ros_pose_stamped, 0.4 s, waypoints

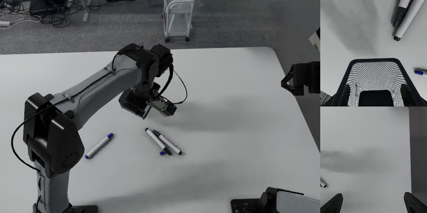R 272 -348 305, 48 2 -88, 2 -100 -1, 92. L 339 66 111, 13 10 -99, -86 50 -6, 75. Camera -2 16 698, 49 -2 -87, -4 -100 0
right_pose: {position: {x: 0.2723, y: -0.3483, z: 0.3050}, orientation: {x: -0.969, y: -0.010, z: -0.246, w: 0.009}}
right_gripper: {position: 0.0922}
left_pose: {position: {x: 0.3394, y: 0.0663, z: 0.1108}, orientation: {x: -0.501, y: 0.862, z: 0.012, w: 0.080}}
left_gripper: {position: 0.0748}

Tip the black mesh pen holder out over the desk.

right_pose: {position: {x: 0.2723, y: -0.3483, z: 0.3052}, orientation: {x: -0.969, y: -0.010, z: -0.246, w: 0.009}}
left_pose: {position: {x: 0.3530, y: 0.0498, z: 0.1083}, orientation: {x: -0.580, y: 0.808, z: -0.069, w: -0.073}}
left_gripper: {position: 0.0638}
